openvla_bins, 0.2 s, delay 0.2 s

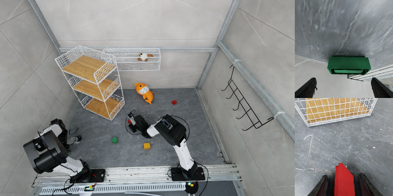R -128 196 997, -60 -9 79, 69 -55 47, 50. L -565 345 828, -36 76 53, 57 63 -52, 88. Camera 904, 0 -65 -76

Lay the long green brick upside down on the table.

133 123 103 100 116 135 225 129 131 129 125 130 126 255
